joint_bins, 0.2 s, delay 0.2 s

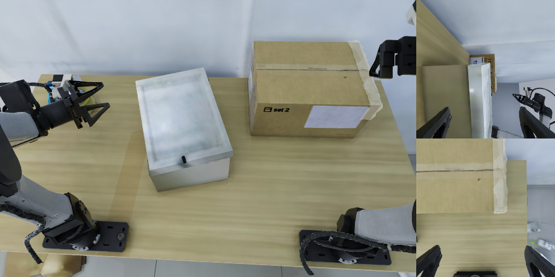R joints -13 77 98 -84 -6 -11, 276 -357 316, 46 -1 -89, -2 -100 0, 93. L joints 30 86 32 13 80 -46, 321 301 167, 60 -79 -12, 1 -14 99, 79. Camera -126 -10 710, 52 4 -86, 5 -100 -2

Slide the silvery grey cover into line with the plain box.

128 128 128 128 128 128 254 128 129 128 131 128 126 219
